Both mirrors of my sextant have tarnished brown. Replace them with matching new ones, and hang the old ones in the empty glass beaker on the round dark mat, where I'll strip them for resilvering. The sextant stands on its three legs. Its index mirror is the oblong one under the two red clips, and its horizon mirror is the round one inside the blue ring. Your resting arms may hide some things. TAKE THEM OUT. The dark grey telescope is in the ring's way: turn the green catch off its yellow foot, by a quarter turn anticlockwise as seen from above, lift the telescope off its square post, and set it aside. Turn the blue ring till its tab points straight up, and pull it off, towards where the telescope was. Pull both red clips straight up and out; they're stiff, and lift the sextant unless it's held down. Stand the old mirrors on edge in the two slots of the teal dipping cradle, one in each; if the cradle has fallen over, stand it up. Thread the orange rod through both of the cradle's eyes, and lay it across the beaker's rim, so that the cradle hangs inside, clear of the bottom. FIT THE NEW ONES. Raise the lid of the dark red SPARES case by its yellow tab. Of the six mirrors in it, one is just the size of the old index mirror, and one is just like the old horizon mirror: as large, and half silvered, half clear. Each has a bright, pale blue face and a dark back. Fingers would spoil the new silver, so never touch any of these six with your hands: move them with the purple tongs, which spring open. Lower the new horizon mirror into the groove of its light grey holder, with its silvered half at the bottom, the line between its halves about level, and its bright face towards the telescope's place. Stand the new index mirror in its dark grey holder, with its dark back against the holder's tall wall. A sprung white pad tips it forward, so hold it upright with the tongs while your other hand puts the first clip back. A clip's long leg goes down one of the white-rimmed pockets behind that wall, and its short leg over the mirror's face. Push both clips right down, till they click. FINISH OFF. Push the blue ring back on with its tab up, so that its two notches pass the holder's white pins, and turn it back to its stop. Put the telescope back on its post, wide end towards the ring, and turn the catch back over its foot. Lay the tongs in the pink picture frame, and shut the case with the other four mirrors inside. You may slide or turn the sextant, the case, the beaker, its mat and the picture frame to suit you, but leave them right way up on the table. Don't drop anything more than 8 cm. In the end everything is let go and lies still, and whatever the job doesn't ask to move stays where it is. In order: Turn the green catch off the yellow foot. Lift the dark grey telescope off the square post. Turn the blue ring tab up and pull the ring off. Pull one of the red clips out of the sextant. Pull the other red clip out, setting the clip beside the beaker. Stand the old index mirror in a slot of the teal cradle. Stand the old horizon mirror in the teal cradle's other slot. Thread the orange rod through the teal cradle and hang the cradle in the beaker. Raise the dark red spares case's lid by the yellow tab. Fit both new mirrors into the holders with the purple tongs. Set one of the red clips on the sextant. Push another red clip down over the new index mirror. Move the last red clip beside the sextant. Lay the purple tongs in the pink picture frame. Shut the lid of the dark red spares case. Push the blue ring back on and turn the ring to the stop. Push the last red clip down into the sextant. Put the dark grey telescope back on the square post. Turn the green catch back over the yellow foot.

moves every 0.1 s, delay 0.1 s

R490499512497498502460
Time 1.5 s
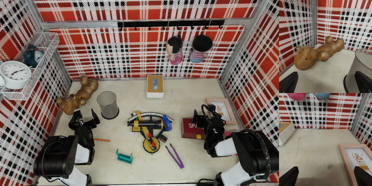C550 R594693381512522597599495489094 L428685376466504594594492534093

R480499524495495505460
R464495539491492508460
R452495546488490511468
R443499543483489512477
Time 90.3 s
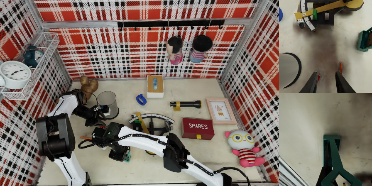C550 R479711324506600501532497595004 L456695361564577500501499400029

R498500500
R498499499
R498499499
R498499499
R498499500
R498499499
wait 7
R498499501501501501497
R496500501501502502497
R496500501
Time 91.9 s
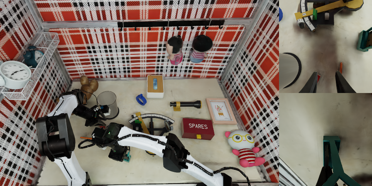C550 R479711324505600502532497595004 L456695361564577500501499400029

R498500501
R500502501501501502497
R501503501502500504497
R501504500502500504497
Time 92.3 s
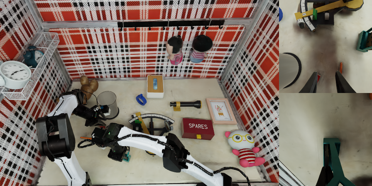C550 R478712325504600502534497594004 L456695361564577500501499400029

R499499501503500506497
R498499501502500504497
R499499501502500503497
R499498501
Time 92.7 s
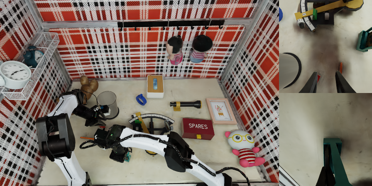C550 R479714324501600503534497594004 L456695361564577500501499400029

hold
hold
hold
hold
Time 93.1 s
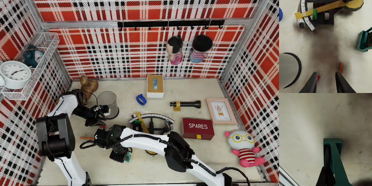C550 R479714324500600503534497594004 L456695361564577500501499400029

hold
R500498501
hold
hold
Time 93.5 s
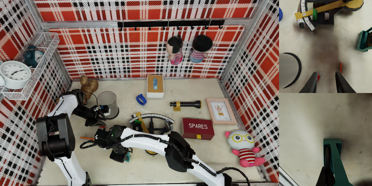C550 R478714325499600503534497594004 L456695361564577500501499400029

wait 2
R500498501500500500514
R501498501500500500513
R501498500500500500510
R501498500
